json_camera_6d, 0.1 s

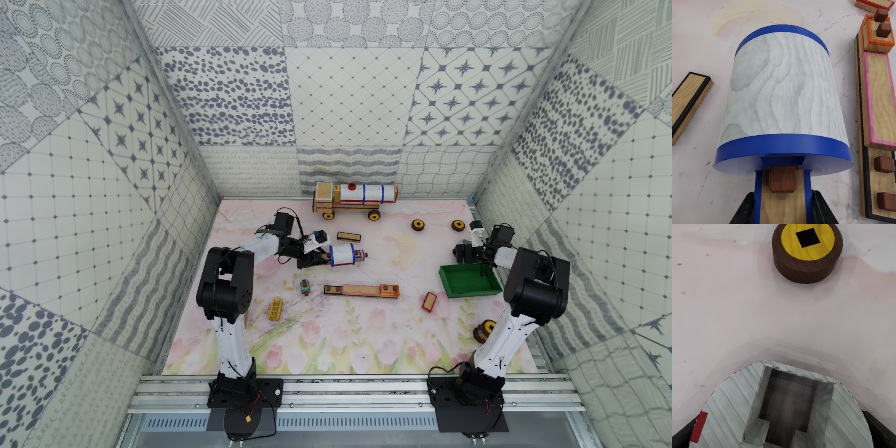R 501 103 1044, -5 -1 100, 100 -5 5, 87. L -45 117 951, 80 29 52, 13 77 -63, 31. Camera 894, 0 -63 -78
{"right": {"position": [0.501, 0.103, 1.044], "rotation": [-0.054, -0.998, -0.011, 0.997, -0.054, 0.049], "gripper": 0.087}, "left": {"position": [-0.045, 0.117, 0.951], "rotation": [0.583, -0.571, -0.578, 0.126, 0.766, -0.630], "gripper": 0.031}}

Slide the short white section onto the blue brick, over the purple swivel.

{"right": {"position": [0.501, 0.103, 1.044], "rotation": [-0.054, -0.998, -0.012, 0.997, -0.055, 0.048], "gripper": 0.083}, "left": {"position": [-0.045, 0.117, 0.951], "rotation": [0.582, -0.573, -0.577, 0.127, 0.765, -0.632], "gripper": 0.000}}
